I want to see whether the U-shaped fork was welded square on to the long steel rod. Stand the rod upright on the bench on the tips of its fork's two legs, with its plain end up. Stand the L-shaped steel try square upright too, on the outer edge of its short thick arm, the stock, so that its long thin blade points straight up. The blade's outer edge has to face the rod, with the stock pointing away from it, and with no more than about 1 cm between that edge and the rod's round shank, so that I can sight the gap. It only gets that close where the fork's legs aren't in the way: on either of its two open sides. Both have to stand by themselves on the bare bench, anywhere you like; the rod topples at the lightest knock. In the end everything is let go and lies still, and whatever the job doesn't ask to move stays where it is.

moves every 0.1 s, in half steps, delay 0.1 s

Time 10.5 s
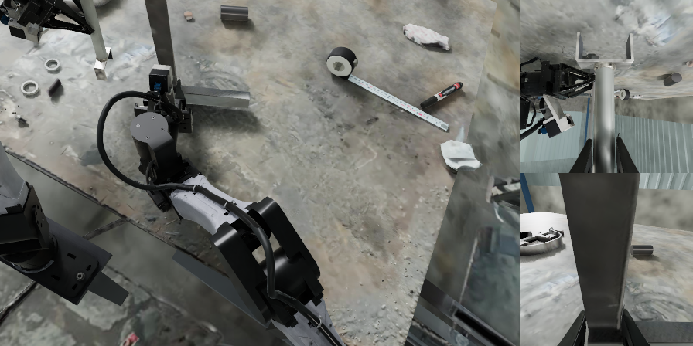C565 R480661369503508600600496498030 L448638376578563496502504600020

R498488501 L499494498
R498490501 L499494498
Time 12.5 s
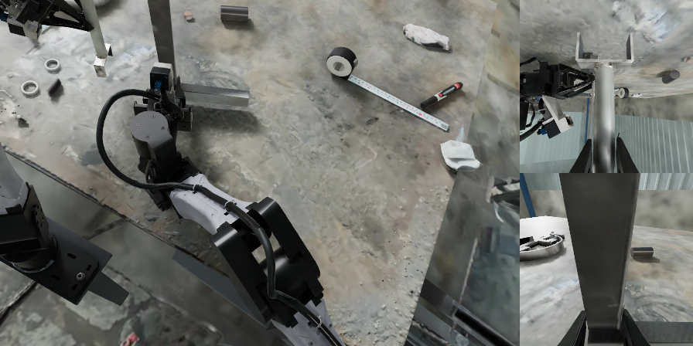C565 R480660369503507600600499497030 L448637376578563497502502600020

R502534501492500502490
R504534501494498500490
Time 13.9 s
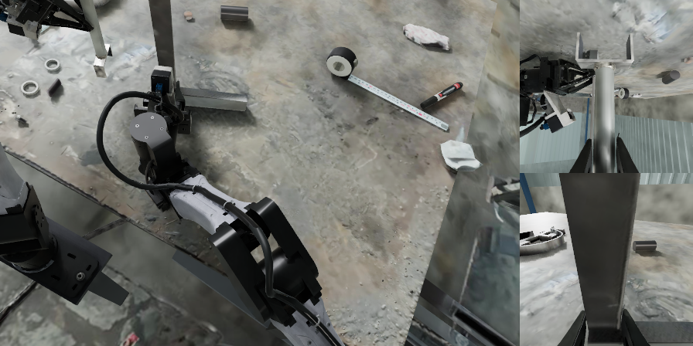C565 R479663369502510600600500498030 L448637376577563497502502600020

R502504499
R499504498
R499504498
R502504499
R502504499
R502504499
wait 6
R499500498500500500527
R500496500500500500527
R500498500500500500521
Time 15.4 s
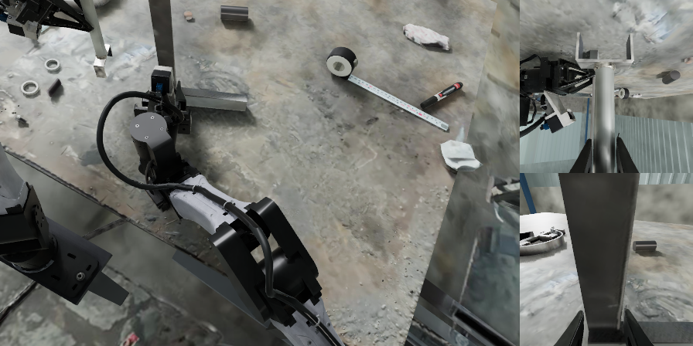C565 R479663369502509600600500498044 L448637376577563497502502600020

hold
R499496482
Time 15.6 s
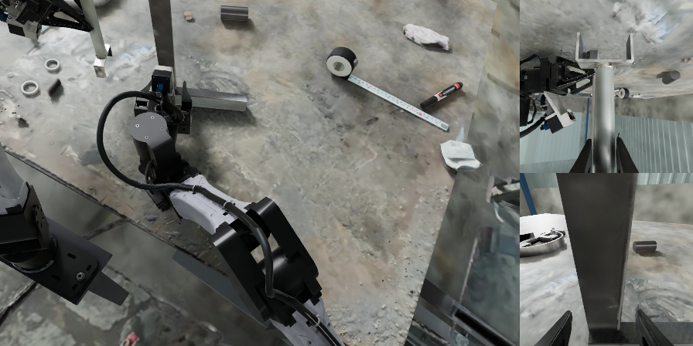C565 R479663369502509600600501498055 L448637376577563497502502600020

R501494465
R502490439
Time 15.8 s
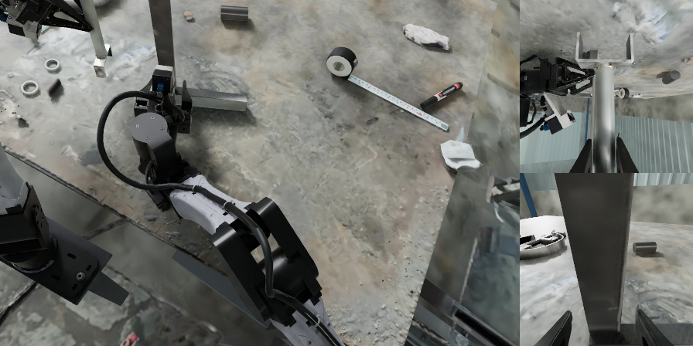C565 R479663369502508600600502498055 L448637376577563497502502600020

R494476419
R484448403 L512508492
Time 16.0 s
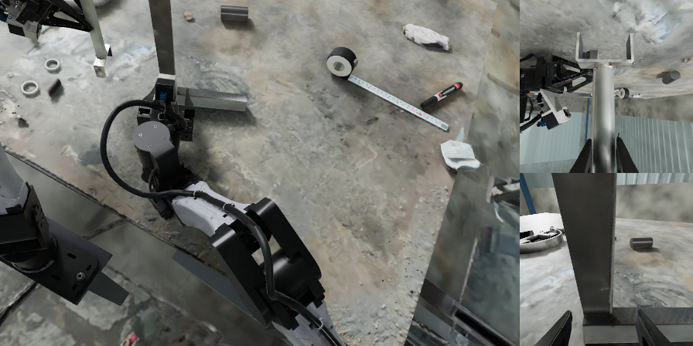C565 R480664365502510600600501498055 L448637376577563497502502600020

R482432395 L526514482
R488432404 L548518470
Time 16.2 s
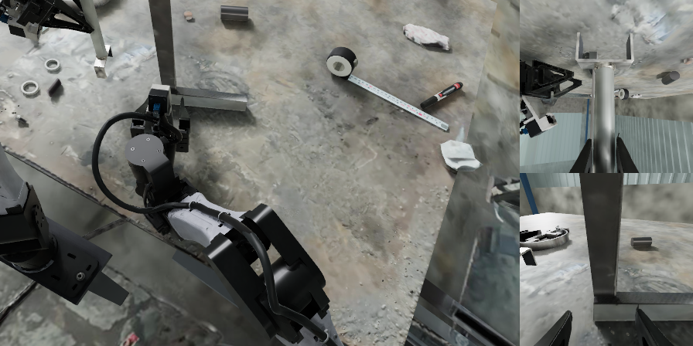C565 R478661357501510600600501499055 L448639376577563498502501600020

R495442414 L567518463
R503462433499506496500 L577516463
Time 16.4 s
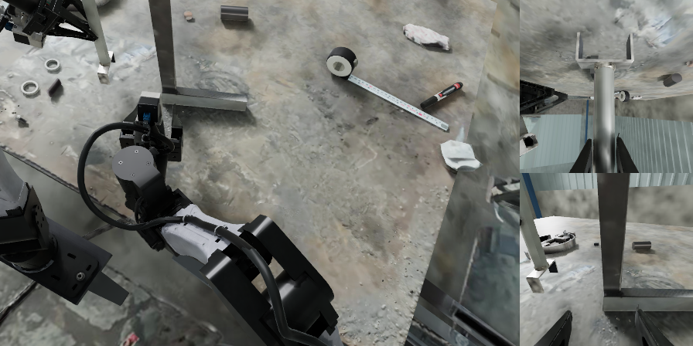C565 R476655349500509600600502500055 L450641374577564499502499600020

R508476446498506494500 L576514467493496496490
R511490466498504494500 L563508481491494496490
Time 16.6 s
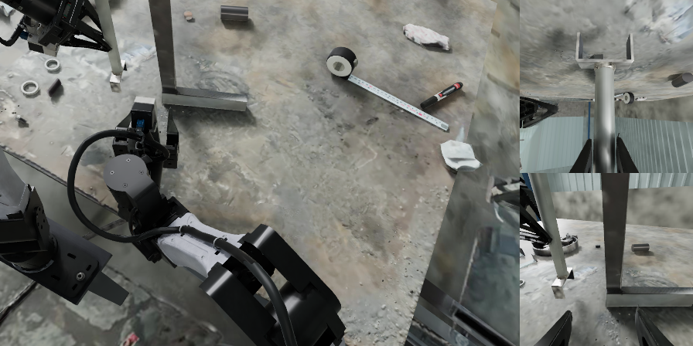C565 R475651345500508600600502499055 L456643371576565499504498600020

R513496478498504494500 L555500487490494494490
R510496485498504494500 L536496494490494494490
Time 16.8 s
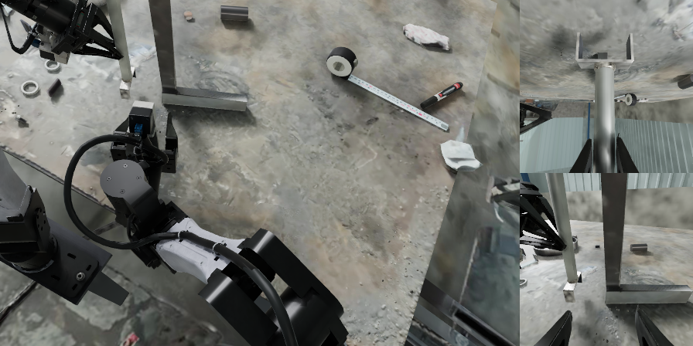C565 R475651343501508600600502499055 L461645369575566499503499600020

R509496487498502494500 L524492496492496494490
R507496488 L516492500494498493490
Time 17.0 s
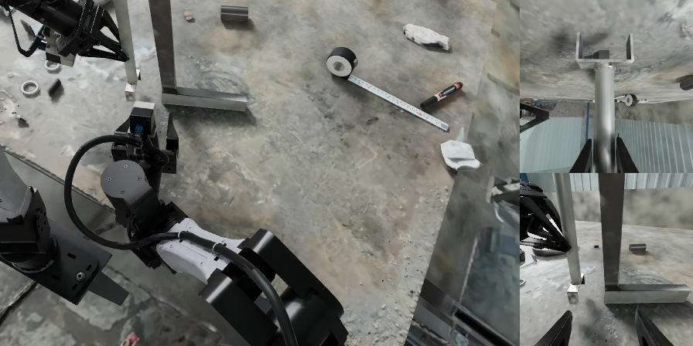C565 R476651343502508600600502498055 L462645369575566498502501600020

R506496486 L515492500496498495490
R503496489 L515492500498500494490
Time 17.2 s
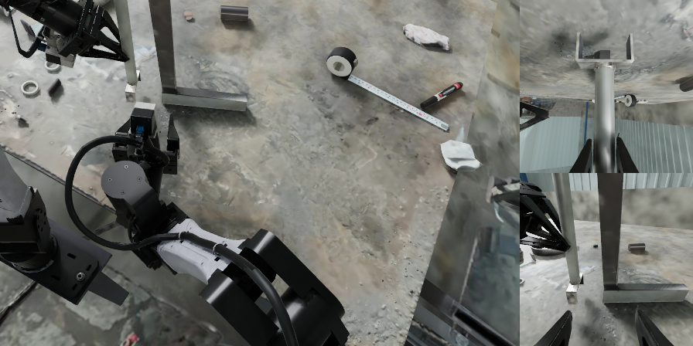C565 R476651342502508600600501498055 L462645369575566498501502600020

R502496493 L515492500498500494490
L515492500
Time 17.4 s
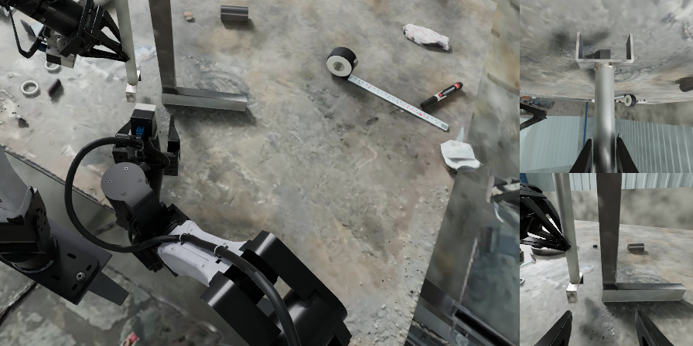C565 R476650342502508600600501498055 L463645369576566498501502600020

L509494502
L504496501
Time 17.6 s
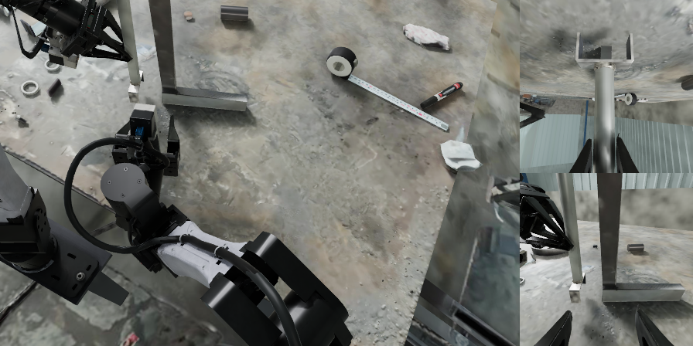C565 R476650341502508600600501498055 L464645368577564498501503600020

hold
hold
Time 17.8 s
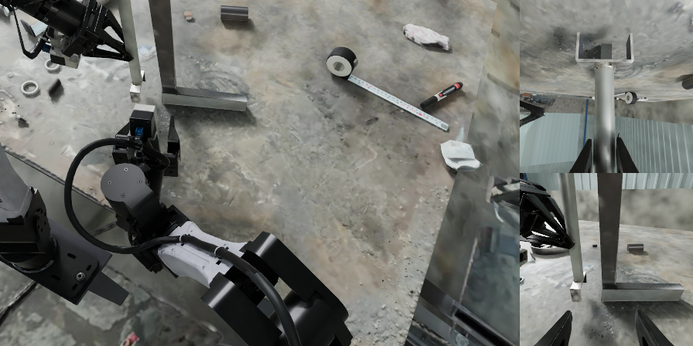C565 R476650341502509600600500498055 L464644368577564498501503600020

hold
L509506502
L519512501504498499490
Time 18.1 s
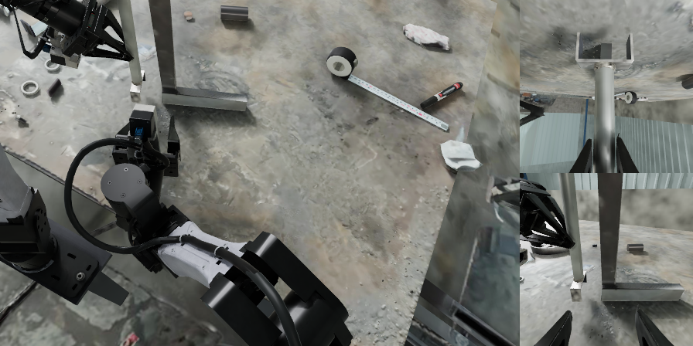C565 R476650341502509600600500498055 L464644369577564498501502600020

L526518495
L528520488497498497490
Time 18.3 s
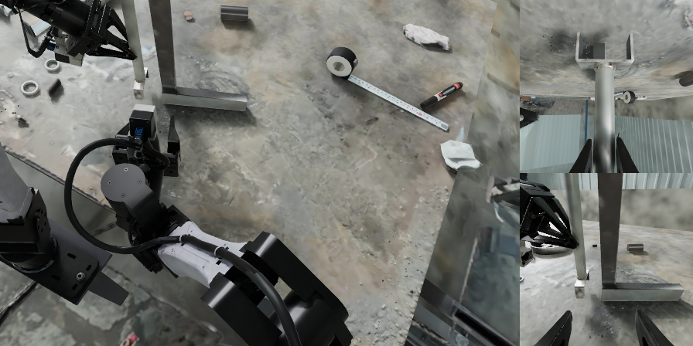C565 R476650341502509600600500498055 L466645370577564500501499600020

L525518491
L523518492497496497490
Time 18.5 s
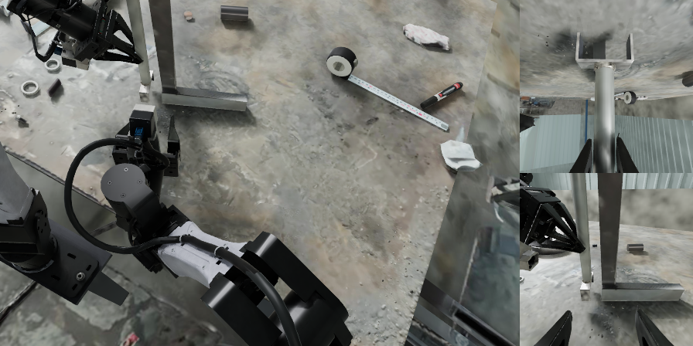C565 R476650341502509600600500498055 L468647369578563501501498600020

L514516492
L508516492496496499490
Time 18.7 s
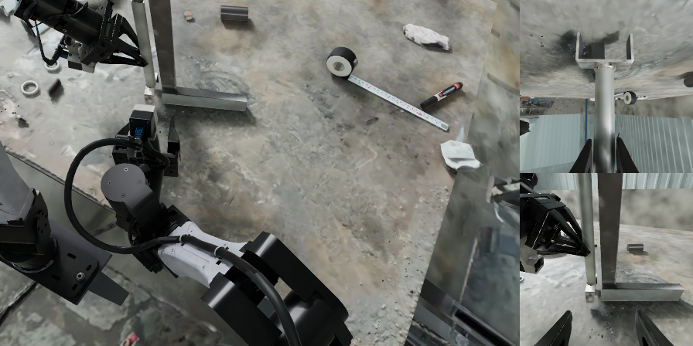C565 R476650341502509600600500498055 L470649369578563501501497600020

L502514493
L500514494
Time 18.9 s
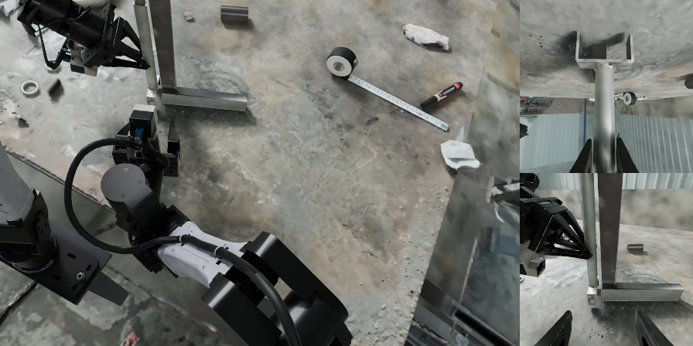C565 R476650341502509600600500498055 L471650369578562502500498600020

L501510496
L501508496
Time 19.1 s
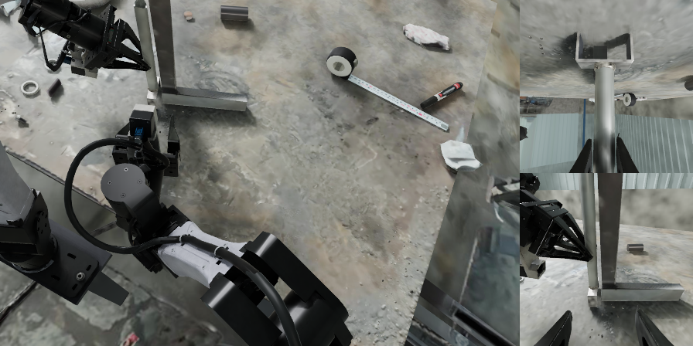C565 R476650341502509600600500498055 L471651369578562502499498600020

L501506496
L501506496
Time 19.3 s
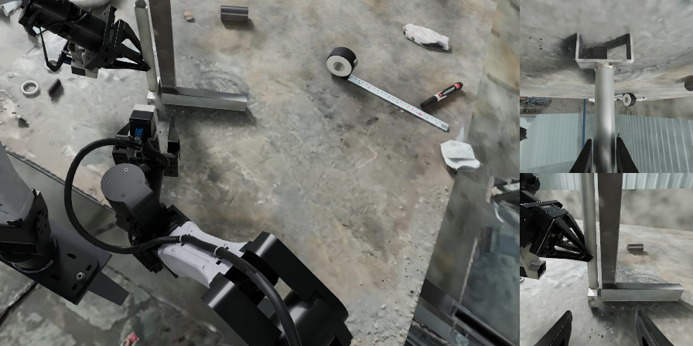C565 R476650341502509600600500498055 L471651369578562502499498600020

L501506496
L501506496
L499506496
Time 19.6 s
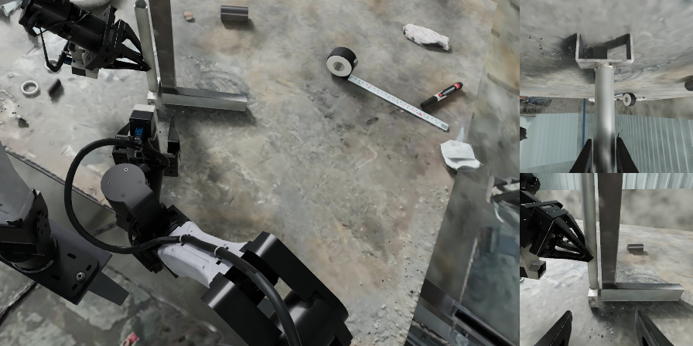C565 R476650341502509600600500498055 L471651369578562502499498600020

L499504496
L499504496
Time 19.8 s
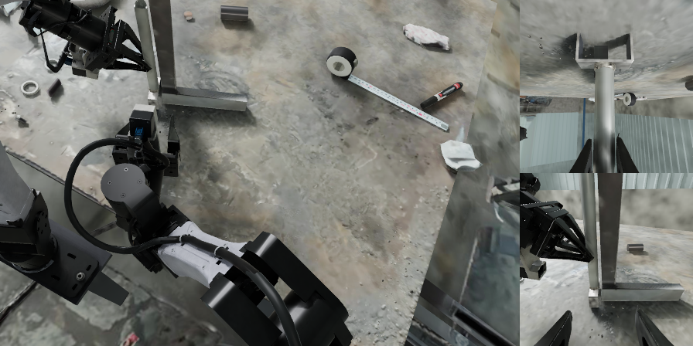C565 R476650341502509600600500498055 L471651369579562502499498600020

L499504498
L498504499
L498504501
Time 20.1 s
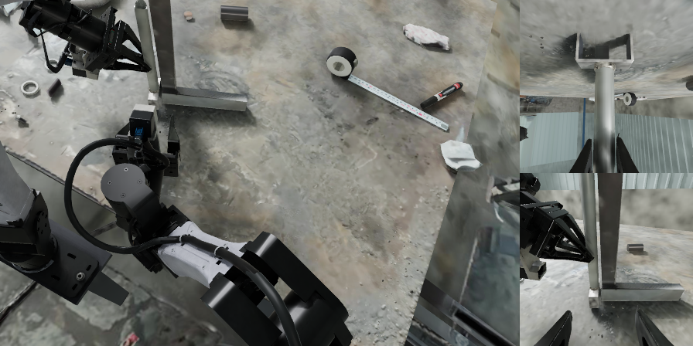C565 R476650341502509600600500498055 L471651368579562502499499600020

L498504501
L498504501
L498504501
L498504501
L498504501
L498504501
L498504501
L498504501
L498504501
L498504501
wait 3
L498504501498500501531
L498502501498500501531
L499502502501500502522
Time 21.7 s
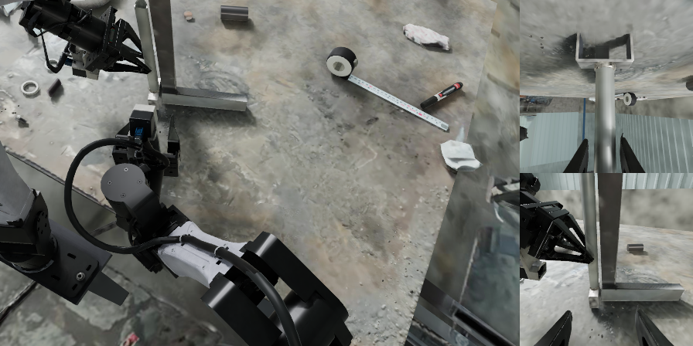C565 R476650341502509600600500498055 L471651368579562502499499600038

hold
hold
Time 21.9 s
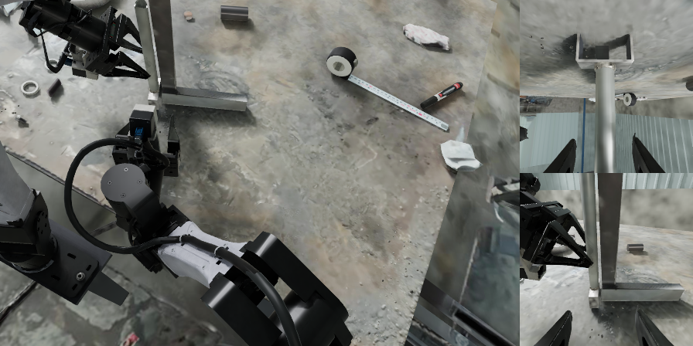C565 R476650341502509600600500498055 L471651368578562502499499600049

hold
hold
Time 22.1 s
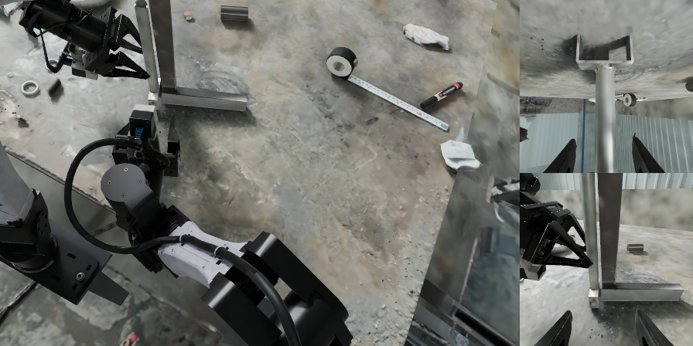C565 R476650341502509600600500498055 L471651368578562502499499600049

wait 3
L486500502
L471498502
L455496504
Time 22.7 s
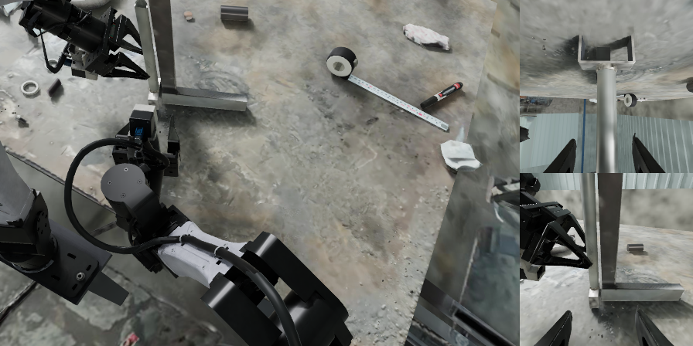C565 R476650341502509600600500498055 L471651368578562501499499600049

L439494510
L433482512506500498500
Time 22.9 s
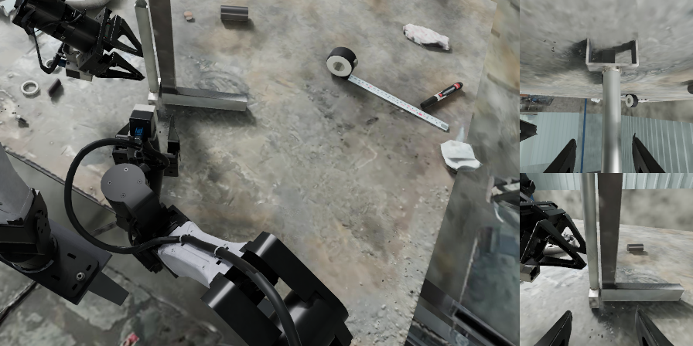C565 R476650341502509600600500498055 L468650367578562500499502600049

L433472512508502498500
L442466514512504499500
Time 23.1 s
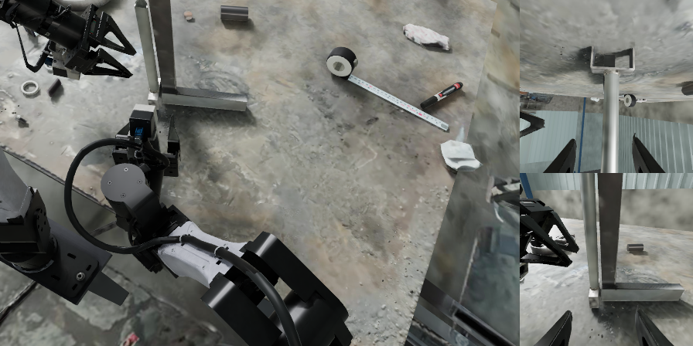C565 R476650341502509600600500498055 L462649367578562499498504600049

L448466514513504501500
L459474511511504501500
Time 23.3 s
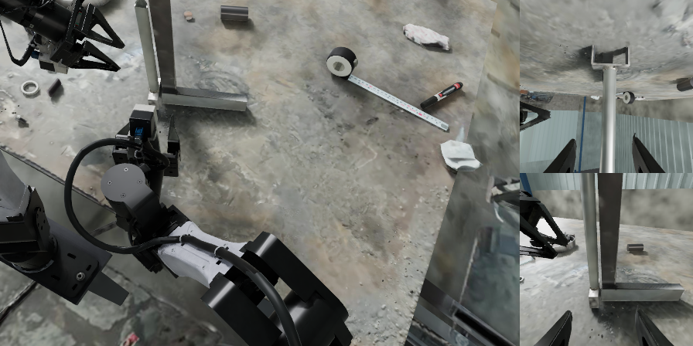C565 R476650341502509600600500498055 L458645367579562499499502600049

L465482509508502500500
L475492507
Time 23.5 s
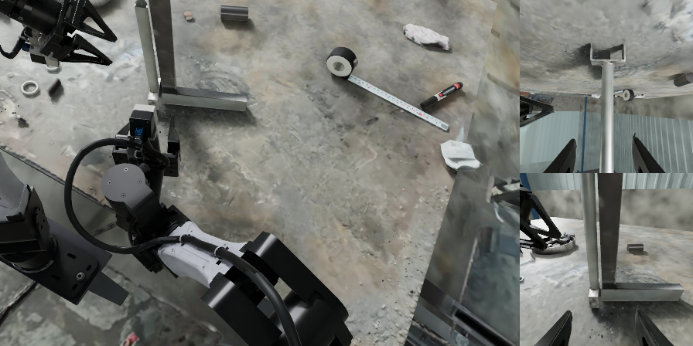C565 R476650341502509600600500498055 L456643368579562500500500600049

L483498507
L487500506
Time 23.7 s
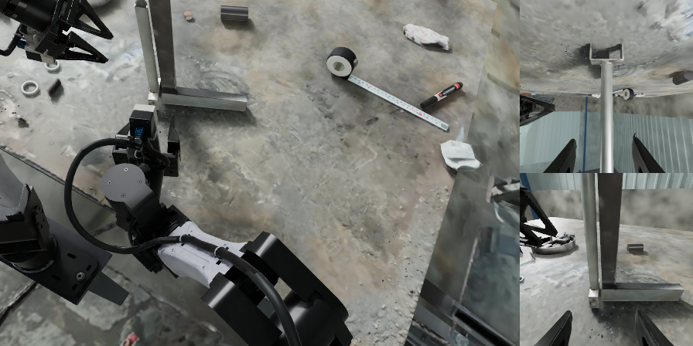C565 R476650341502509600600500498055 L455642368579562500501499600049

L489502505
L489502505
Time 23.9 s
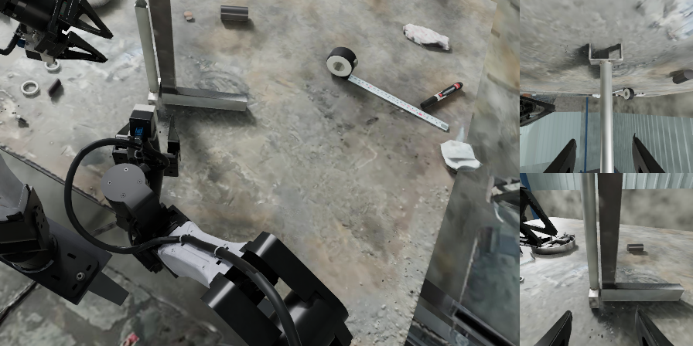C565 R476650341502509600600500498055 L454642368579562500501498600049

L489502505
L490500503
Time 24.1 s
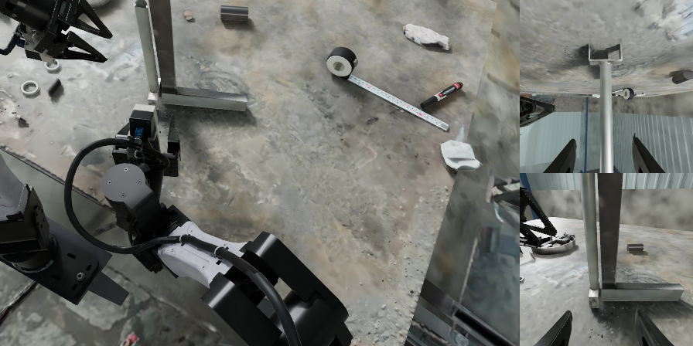C565 R476650341502509600600500498055 L454642369579562500501498600049

L494500502
hold
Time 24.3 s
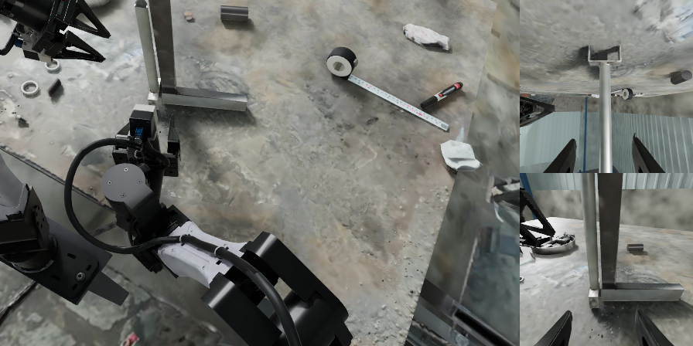C565 R476650341502509600600500498055 L453642369579562501500499600049

hold
hold
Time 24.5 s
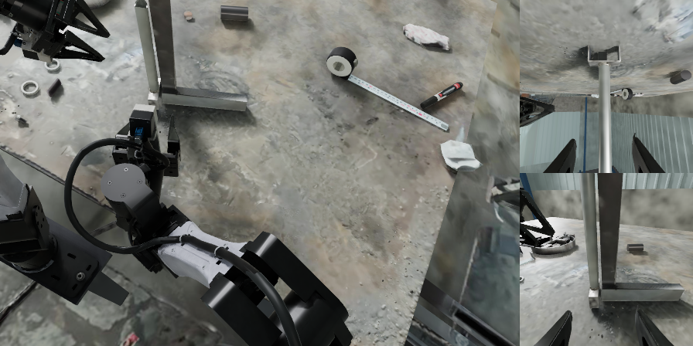C565 R476650341502509600600500498055 L453642369579562501500498600049

hold
hold
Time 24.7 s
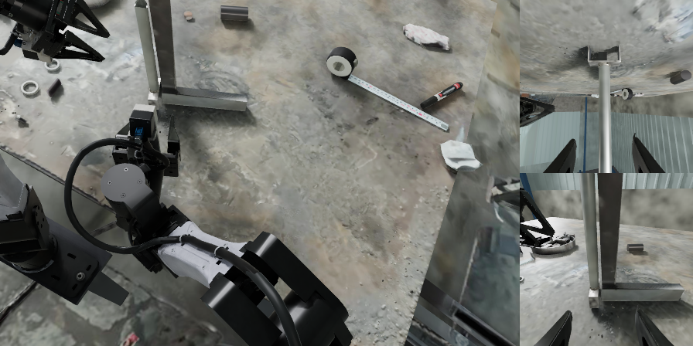C565 R476650341502509600600500498055 L453642369579562501500498600049

hold
hold
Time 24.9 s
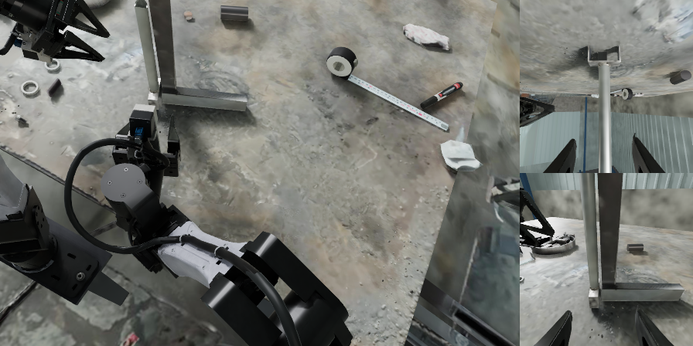C565 R476650341502509600600500498055 L453642369579562501500498600049

hold
hold
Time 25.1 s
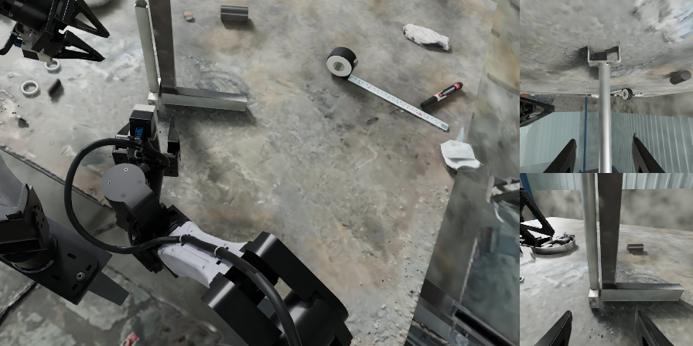C565 R476650341502509600600500498055 L453642369579562501500498600049

hold
hold
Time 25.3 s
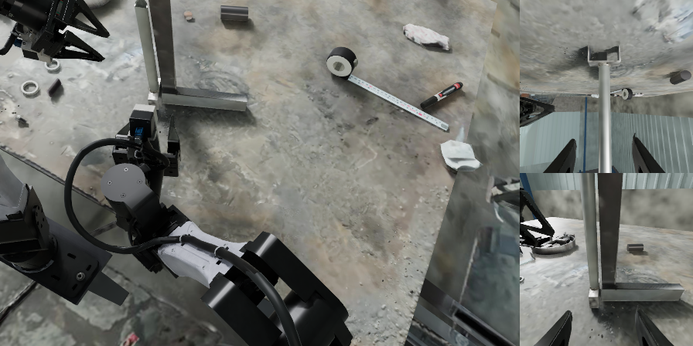C565 R476650341502509600600500498055 L453642369579562501500498600049

hold
hold
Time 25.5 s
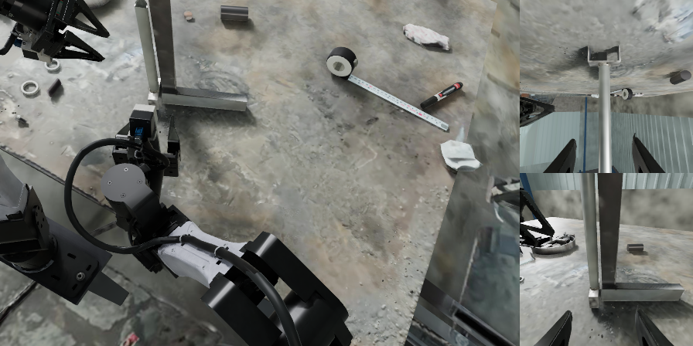C565 R476650341502509600600500498055 L453642369579562501500498600049

done
